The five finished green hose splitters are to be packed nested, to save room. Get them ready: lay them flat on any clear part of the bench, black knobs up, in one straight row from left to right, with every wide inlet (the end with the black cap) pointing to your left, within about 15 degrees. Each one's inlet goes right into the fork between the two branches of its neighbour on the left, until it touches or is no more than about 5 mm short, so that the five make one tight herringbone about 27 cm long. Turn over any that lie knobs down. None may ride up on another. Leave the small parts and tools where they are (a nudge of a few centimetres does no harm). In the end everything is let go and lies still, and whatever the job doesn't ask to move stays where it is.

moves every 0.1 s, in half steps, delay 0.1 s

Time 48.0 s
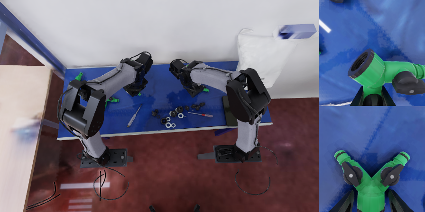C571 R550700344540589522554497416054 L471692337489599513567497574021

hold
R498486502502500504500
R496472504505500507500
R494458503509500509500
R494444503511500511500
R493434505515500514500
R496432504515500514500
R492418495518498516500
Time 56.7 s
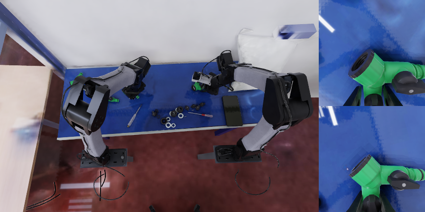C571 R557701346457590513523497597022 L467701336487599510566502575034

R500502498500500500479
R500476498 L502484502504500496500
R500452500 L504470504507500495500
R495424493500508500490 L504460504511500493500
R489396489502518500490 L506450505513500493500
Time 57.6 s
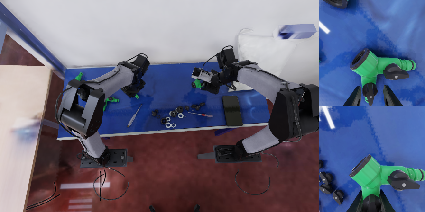C571 R554687343460590518534496594022 L468695338490598516566495575034

R471404453498542502490 L501426490519500490500
R472410449498548502490 L504404486526502485500
R472414447500554502490 L481410472523516491500
R474418447500556502490 L460428461518532500500
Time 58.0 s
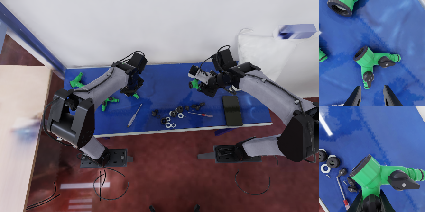C571 R547676335464590524549497587022 L468685338494596526566485573034

R490440465500546502490 L441464453509544507513
R506458485500532502490 L433488450507550513513
R514468502502522502490 L435494454507556511507
R513468508506514503490 L442494459511558509500
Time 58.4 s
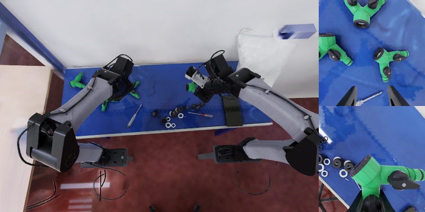C571 R543671328468591527562499578022 L456680329494595529579486560046

R509466507508508503490 L449492470515560506500
R507466507508506503490 L453494475517564506500
R505468507508504503490 L454498479517564506500
R503474508506502503490 L456502481517566506500
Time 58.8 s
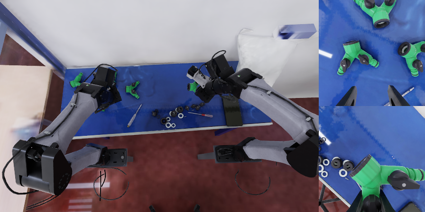C571 R545669328470591528565498576022 L443682321495595531591492540047

R501482508 L479496494516552502500
R501492506 L486498498516550502500
R502498504 L488498503518548500500
L482502498518542500500
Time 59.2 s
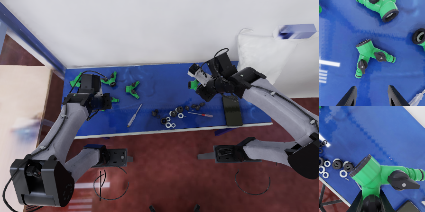C571 R545667329469590530566497575022 L435684316498595532598495519047

L492496503518534500500
L500494514518534498500
L502496518518530498500
L500500516518526498500
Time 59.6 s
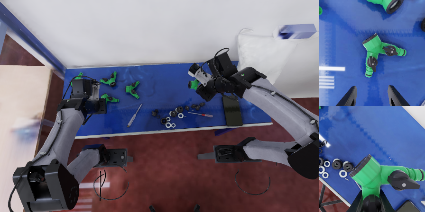C571 R545667329469590531566497575022 L430686314500595533600498506047

L504502515518524498500
L504500517519524496500
L504496521519522496500
L502494520521520496500
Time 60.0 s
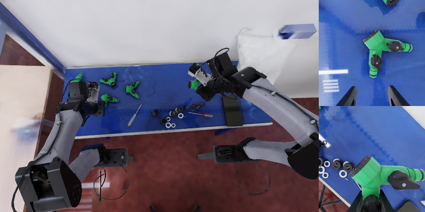C571 R545667329469590531566497575022 L428688313502594533600499497047

L506494521519518496500
L510494519517514496500
L514488522517512496500
L514488520515508496500
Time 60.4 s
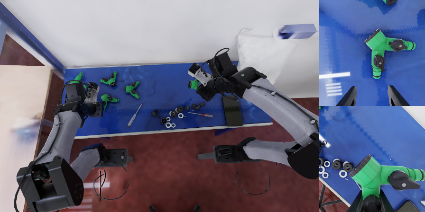C571 R545667329469590531566497575022 L427689313503594534600500492047

L514490520515506494500
L514490518515506494500
L512490515513506495500
L509490513510504497500
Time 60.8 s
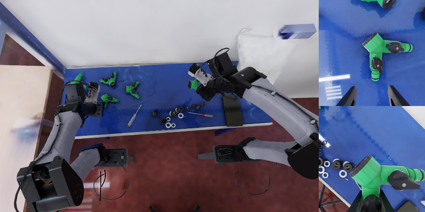C571 R545667329469590531566497575022 L428689314505593537599499490047

L505492509506502499500
L504496504
hold
hold
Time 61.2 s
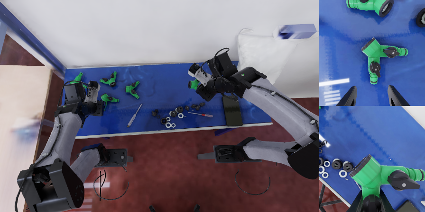C571 R545667329469590531566497575022 L428688315506591540599498488047

hold
L501520510
L504536519
L506548523498502500500
L505546525
L501534526
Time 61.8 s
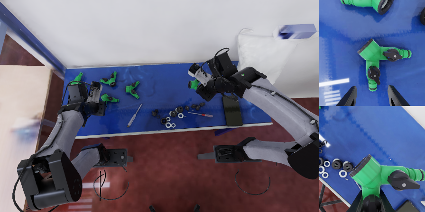C571 R545667329469590531566497575022 L429693317507592539599498487047

L501526526
L502522520
L502520514
L501520510
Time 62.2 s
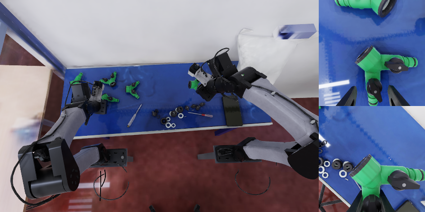C571 R545667329469590531566497575022 L430697320507591540599498486047

L499522508
L499524508
L499522506
L502518504
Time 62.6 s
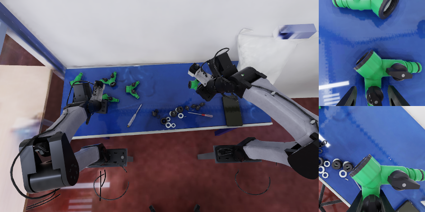C571 R545667329469590531566497575022 L430699322508591541599498486047

L500512502
L500512498
L498512496
L498512496
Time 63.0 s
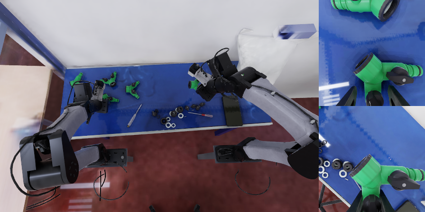C571 R545667329469590531566497575022 L430699322508591542599498486047

L498510496
L498506498
hold
hold
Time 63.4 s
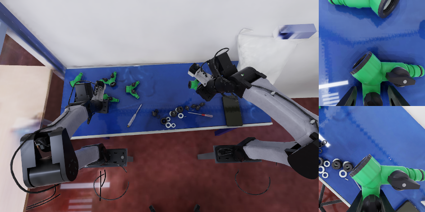C571 R545667329469590531566497575022 L430700322508591540599497487047

hold
hold
hold
hold
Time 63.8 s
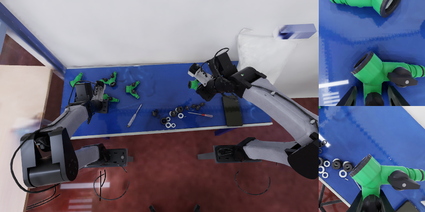C571 R545667329469590531566497575022 L430701322507591540599498487047

L500500500500502500460
L500500500500502500460
L500500500500502500475
L500500500500502500479
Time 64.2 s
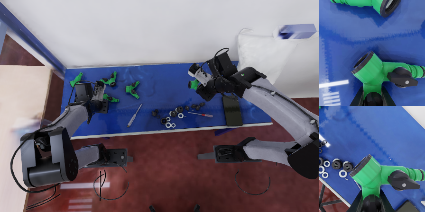C571 R545667329469590531566497575022 L430701322507591540599498488022

L500500500500502500479
L500500500500502500479
L500474500
L500450500
L516414504500490500490
L529384513502478500490
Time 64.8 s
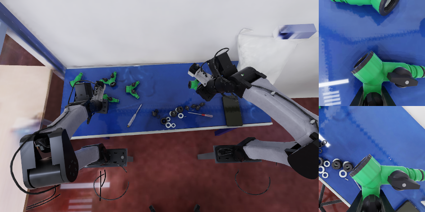C571 R545667329469590531566497575022 L430699321507592539599498487022

L549394515502468500490
L554422506496458498490
L555454496490450497490
L550462500492446499490
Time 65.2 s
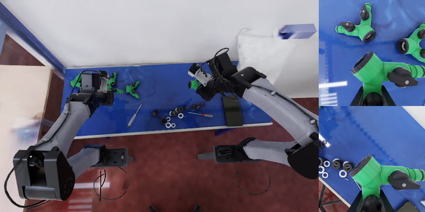C571 R545667329469590531566497575021 L440684326505590543600498494022

L551466510496444500490
L551470516498444502490
L550476518498442502490
L550478520500442502490
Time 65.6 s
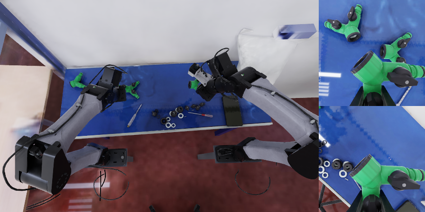C571 R545667329469590531566497575022 L453681328498592540599497512022

L550482520502442502490
L550484518502444504490
L550490518502446504490
L548492517504446504490
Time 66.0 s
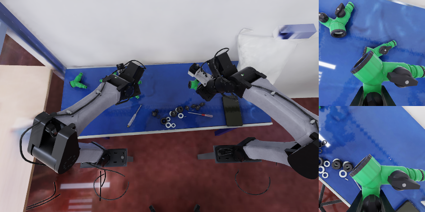C571 R545667329469590531566497575022 L466681333491592538595496532022

L546500517503446506490
L545504515501448508490
L521500506501460508490
L512504503501462508490
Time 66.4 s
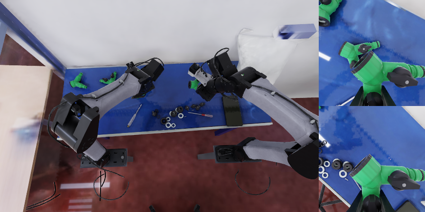C571 R545667329469590531566497575022 L479683337485592536586494551022

L504506500501464510490
L511510505501468510490
L504506500501476510490
L491506495499478512490
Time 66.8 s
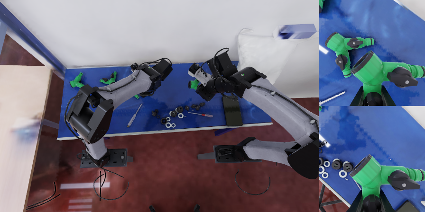C571 R545667329469590531566497575022 L484687339481592533578494562022

L482504496501480512490
L484506496501482512490
L484508496499484512490
L486506496499486512490
